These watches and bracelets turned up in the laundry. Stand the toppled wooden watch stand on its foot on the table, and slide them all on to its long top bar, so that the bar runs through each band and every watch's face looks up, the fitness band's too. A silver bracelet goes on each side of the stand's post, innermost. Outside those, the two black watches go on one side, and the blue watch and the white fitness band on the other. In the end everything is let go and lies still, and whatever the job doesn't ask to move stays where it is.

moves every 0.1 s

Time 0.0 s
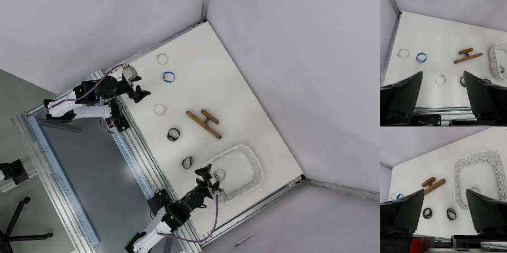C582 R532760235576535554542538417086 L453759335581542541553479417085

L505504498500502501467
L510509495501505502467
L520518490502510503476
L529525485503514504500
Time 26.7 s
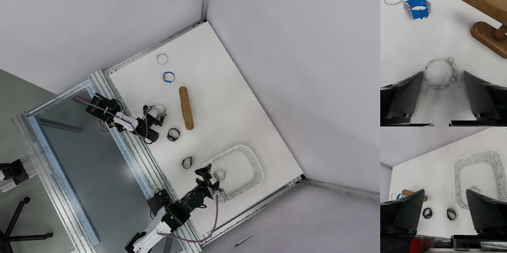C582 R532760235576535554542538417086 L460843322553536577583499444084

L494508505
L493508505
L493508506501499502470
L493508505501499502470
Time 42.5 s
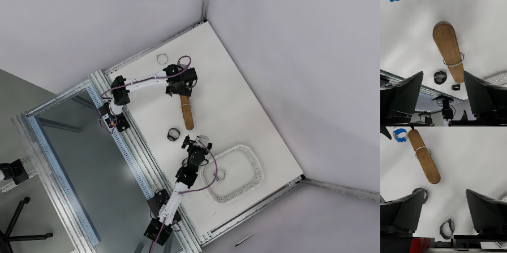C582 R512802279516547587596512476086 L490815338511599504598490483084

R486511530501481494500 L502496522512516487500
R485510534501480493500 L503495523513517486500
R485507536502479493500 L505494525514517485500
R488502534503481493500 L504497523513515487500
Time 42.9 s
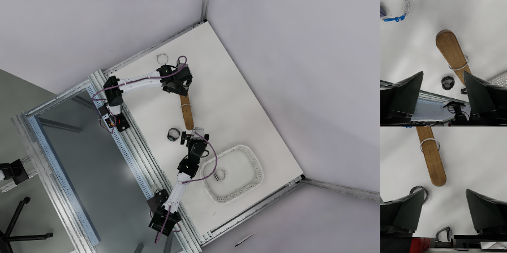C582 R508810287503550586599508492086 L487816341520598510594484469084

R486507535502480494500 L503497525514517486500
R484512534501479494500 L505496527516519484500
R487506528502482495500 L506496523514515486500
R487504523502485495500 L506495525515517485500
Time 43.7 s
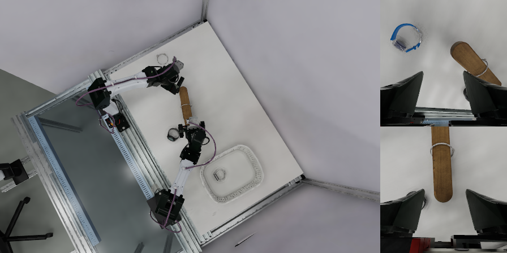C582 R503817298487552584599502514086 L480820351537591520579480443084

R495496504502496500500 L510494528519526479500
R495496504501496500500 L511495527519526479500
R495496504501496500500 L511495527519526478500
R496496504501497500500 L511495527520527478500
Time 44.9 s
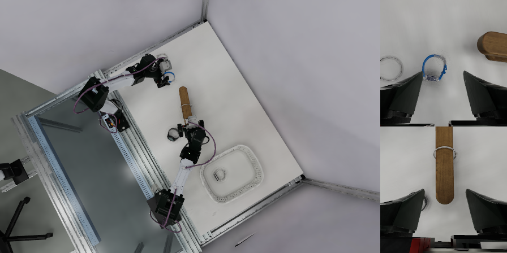C582 R502816299484551585598502517086 L473830368577562515528488405084

L510498510513516487500
L508499510512514488500
L508498510511513489500
L507497509510513489500
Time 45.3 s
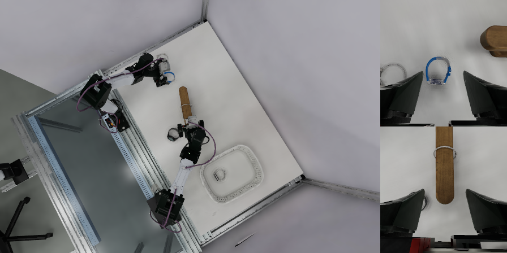C582 R502816299484551584598502517086 L472833370581557512519493402084

L506498508510512490500
L506498507509511490500
L506496504508509492500
L507495503507508493500
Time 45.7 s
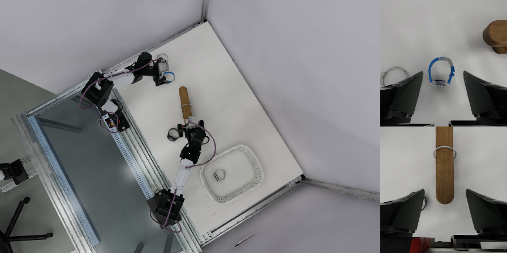C582 R502816299484551584598502517086 L472834371584554509514496401084

L507493503506507493500
L506494503505506494500
L506494503504505494500
L506495503504505494500
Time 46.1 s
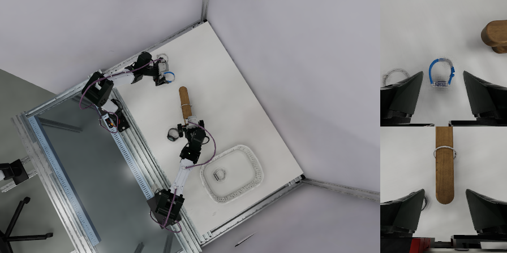C582 R502816299484551584598502517086 L473833371585552508511497401084

L505495503504504495500
L504496502503503496500
L502497501502501498500
hold
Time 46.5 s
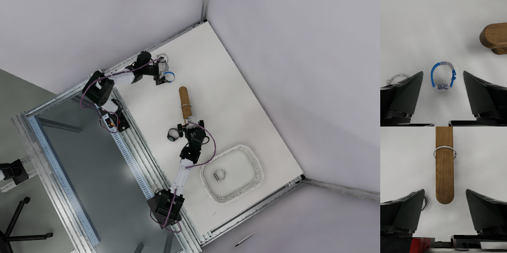C582 R502816299484551584598502517086 L474832372587548507508500400084

hold
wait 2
L500505499500501501500
L500510499500502500500
L501517500500503500500
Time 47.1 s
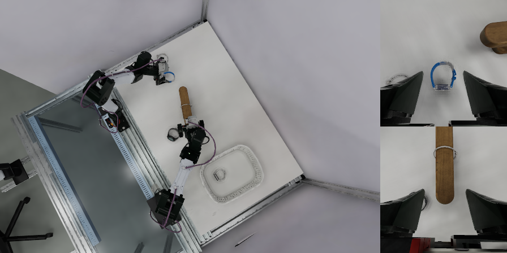C582 R502816299484551584598502517086 L474833372587549506507500400084

L502521500
L503516501
L504510502
L505506502503501498500
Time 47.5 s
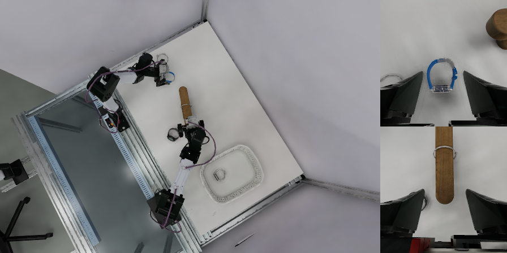C582 R502816299484551584598502517086 L474840371587549504506499400084

L505506502502501499500
L504508501
L504506500
L504506500
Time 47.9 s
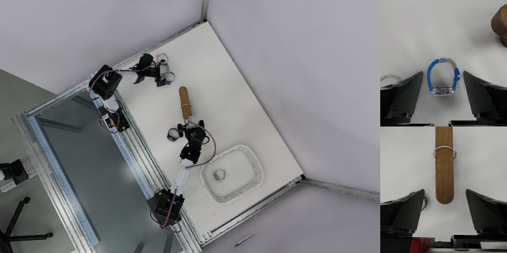C582 R502816299484551584598502517086 L474842372587549505506499400084

L504506500
L504506500
L503504499
L503501499
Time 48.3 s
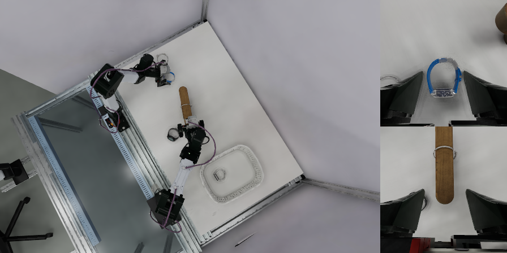C582 R502816299484551584598502517086 L475844372587549505506499400084

L502499499
L502499499
L502500499501501500467
L501500499501501500467
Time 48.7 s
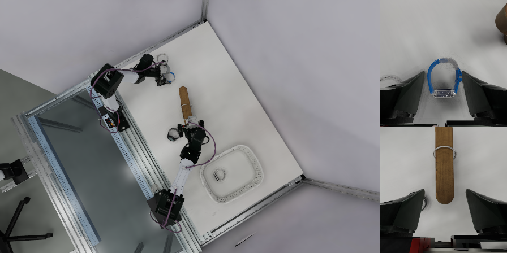C582 R502816299484551584598502517086 L475844373587549505506500400071

L501500499501501500475
L501500499500500500486
L501500499500500500486
L501500499500500500486
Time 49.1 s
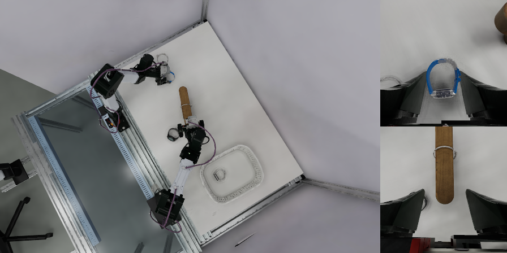C582 R502816299484551584598502517086 L475844372587549505505500400066

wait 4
R500504502 L500495501
R499509503501499500500 L500489501
R499517504 L500477501
R499526504 L500466501
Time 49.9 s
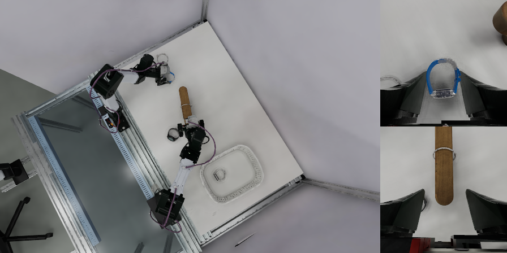C582 R502816300485550585598501517086 L475843371587549504505499400066

R498533502 L502461502498497501490
R497537498 L505463503495494502490
R497532497 L506473502489490506490
R498525498 L505483500483485510490
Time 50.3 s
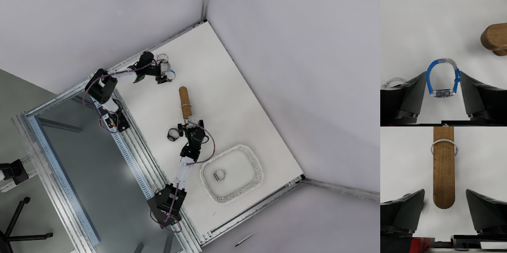C582 R502824301484551585598501518086 L477834371586550505508496400066

R499517498 L504486500480482512490
R498514498 L504486500479479513490
R498513496 L503485500479478513490
R497514495 L503485500479478513490
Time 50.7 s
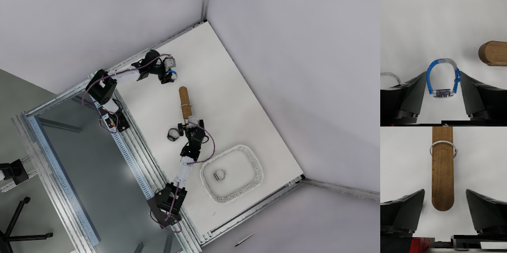C582 R502824302485549586598500518086 L480832370579561507523480405066

R497515494 L502486500479477513490
R497515494497499501500 L501489500478477514490
R497514495497499501460 L501493499477477514490
R498508497498499501460 L500498498477477515490
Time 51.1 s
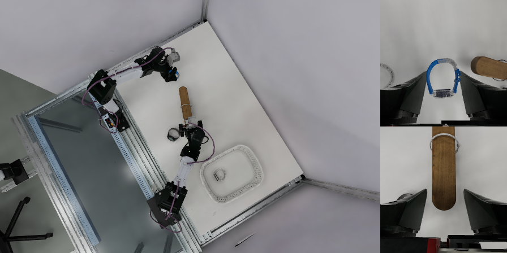C582 R502827301484551585598501518062 L483828371572569508541467415066

R498503498500499501463 L499501496476478516490
R499500499500499500490 L499500495476478516490
R499500499500499500490 L500498496477478515490
R499500499500499500490 L500497495478478515490
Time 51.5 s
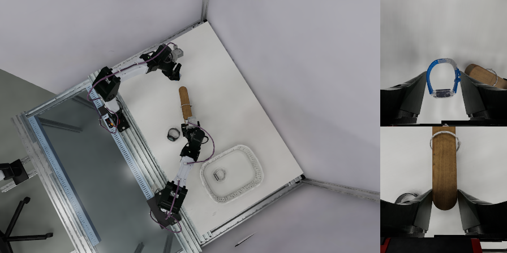C582 R502828301484551585598501518049 L485829370562578505559457432066

L499497494478478515490
L500497494477478516490
L500497494477478516490
L499497493477478516490
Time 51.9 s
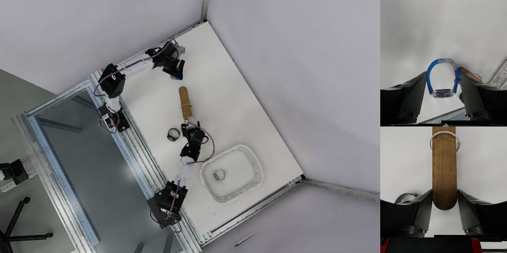C582 R502828301484551585598501518049 L487828370553585499574453452066

L498497491477479516490
L497497491477479516490
L498497491477479517490
L498498490477479517490
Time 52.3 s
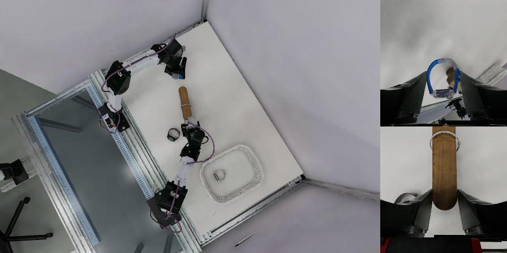C582 R502828301484551585598501518049 L490829369544589490586455475066

L498498489477479516490
L498498487477480516490
L499497486476480515490
L500497486475480515490
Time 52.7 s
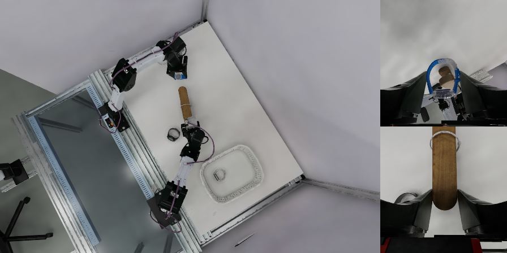C582 R502828301483550585598501519049 L491831368536591481593463498066

L499498485479483513490
L497499484483487511490
L495499484486490509490
L497496486489492507490
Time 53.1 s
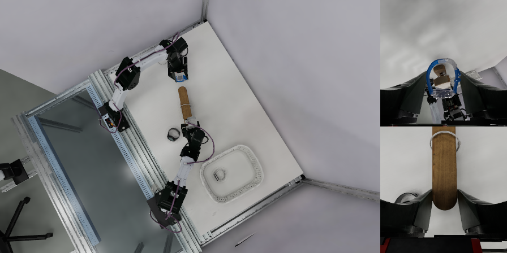C582 R502828300483550585598501519049 L492833366532591474595470513066

L498498488491494505490
L498499488493496504490
L497499489494497504490
L496499490495498504490
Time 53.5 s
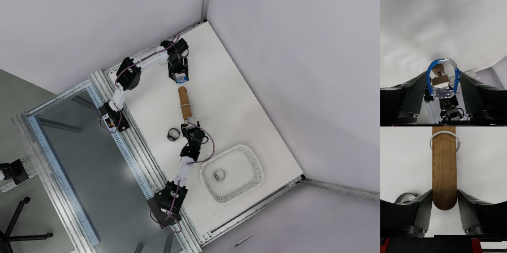C582 R502828300483550585598501519049 L493833365532591472595472516066

L494500491495498504490
L494500492495498504490
L493500493495498504490
L494499493495498503490
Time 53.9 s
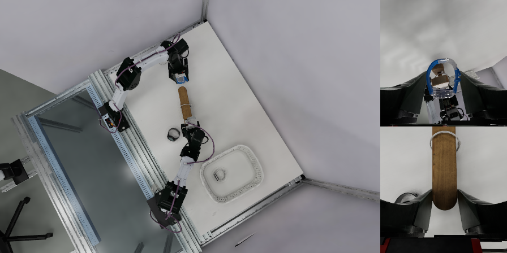C582 R502828300483550585598501519049 L493834364531591472595472517066

L494499493495498503490
L494499493496498503490
L495499495497499503490
L495498496498499502490
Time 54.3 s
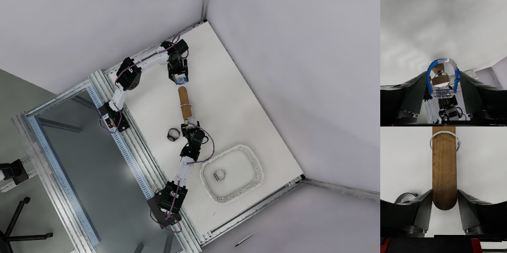C582 R502828300483550585598501519049 L492834363530590470595474519066

L497498498
L498498499
L499498500
L500498501
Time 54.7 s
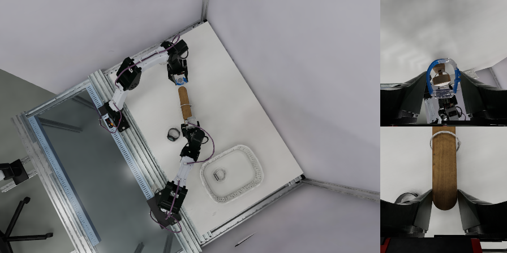C582 R502828300483550585598501519049 L492834362529590469595476519066

L500498501
L501497501
L501497501
L501498501
L501497501
L501498501
L501498501
L500497499
L500497496
L500497493
L501496491500500500490
L503494490
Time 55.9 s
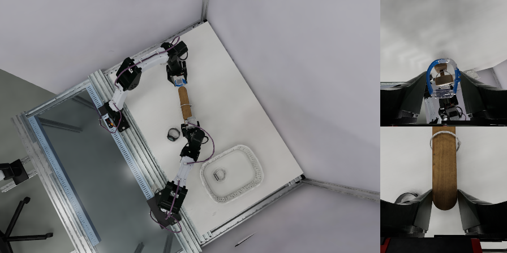C582 R502828300483550585598501519049 L490835360528590467596478520066

L504493492
L503493492
L503493493502499497490
L504494496502499497490
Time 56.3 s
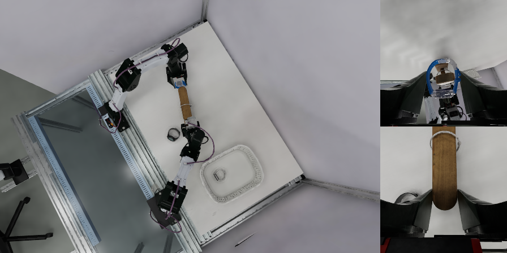C582 R502828300483550585598501519049 L490834357527590466596479520066

L505494499502499497490
L506495501502499497490
L506495502502499497490
L505495502502500497490
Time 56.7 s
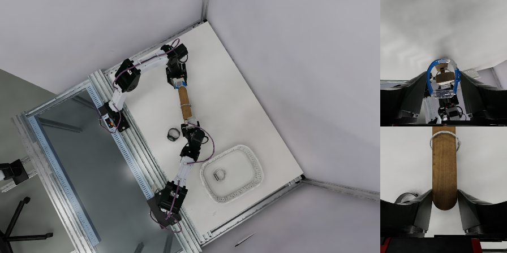C582 R502828300483550585598501519049 L490834357527590467596479521066

L505496501502500497490
L504496501502500497490
L503496500
L502497500
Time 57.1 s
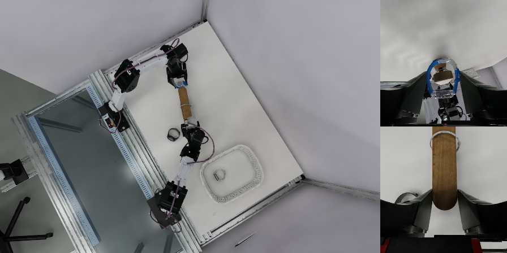C582 R502828300483551585598501519049 L491833357530590468595476520066

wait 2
L500502500
L500502500
L499502500
L500502500
L499502500
L500502500
L500502500
hold
L500503499
L500504498
L501505494499500503490
L502505489499500504490
